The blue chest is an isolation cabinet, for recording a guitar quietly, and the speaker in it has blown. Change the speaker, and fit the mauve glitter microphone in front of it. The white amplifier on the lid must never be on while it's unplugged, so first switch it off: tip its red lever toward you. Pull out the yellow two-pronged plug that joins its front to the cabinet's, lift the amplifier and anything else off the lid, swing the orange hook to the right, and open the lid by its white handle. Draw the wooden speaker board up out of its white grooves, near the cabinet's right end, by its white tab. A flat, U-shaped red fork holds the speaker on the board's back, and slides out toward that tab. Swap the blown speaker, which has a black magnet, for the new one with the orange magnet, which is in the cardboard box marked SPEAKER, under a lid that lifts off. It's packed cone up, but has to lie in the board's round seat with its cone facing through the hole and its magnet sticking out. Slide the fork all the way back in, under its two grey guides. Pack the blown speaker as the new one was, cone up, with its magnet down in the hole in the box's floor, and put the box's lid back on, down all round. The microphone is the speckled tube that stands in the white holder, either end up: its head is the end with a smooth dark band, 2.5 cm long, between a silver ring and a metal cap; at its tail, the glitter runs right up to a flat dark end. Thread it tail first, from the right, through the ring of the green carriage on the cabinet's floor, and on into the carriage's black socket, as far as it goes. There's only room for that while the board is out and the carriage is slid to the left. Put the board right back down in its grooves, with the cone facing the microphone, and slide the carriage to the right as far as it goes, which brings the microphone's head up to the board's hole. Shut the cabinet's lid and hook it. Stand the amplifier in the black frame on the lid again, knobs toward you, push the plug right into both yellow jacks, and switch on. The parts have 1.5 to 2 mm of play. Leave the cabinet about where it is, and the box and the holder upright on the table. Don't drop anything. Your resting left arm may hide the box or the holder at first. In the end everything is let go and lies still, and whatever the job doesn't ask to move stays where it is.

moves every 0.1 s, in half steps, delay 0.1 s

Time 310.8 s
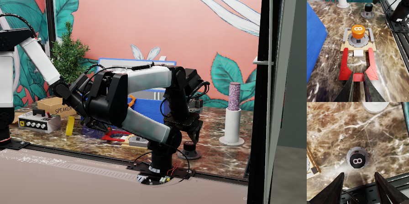C515 R529613530525593529579498438068 L462621571575562476470500405022

R508492521509494496500
R504494516507496497500
R503496514507496497500
R502498510
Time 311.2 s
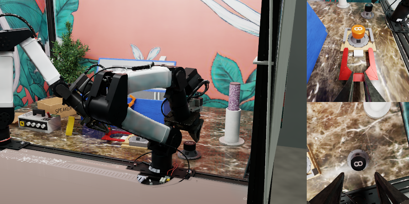C515 R530612532526591531580498440068 L462621571575562476470500405022

R500498506
R501500504
hold
hold
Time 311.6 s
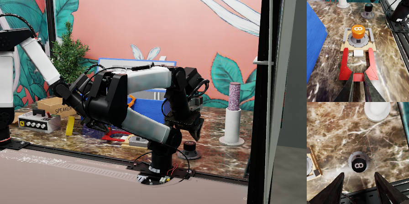C515 R531612533526590534581499441068 L462621571575562476470500405022

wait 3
L506500498
L511500496
L514500497
L518502496
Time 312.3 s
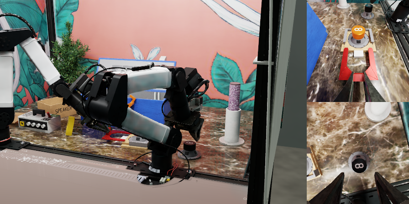C515 R531612533526590534581499441068 L463620571575561476470500405022

L516506496
L516510496500496504490
L511512500500494504490
L505512502500494504490
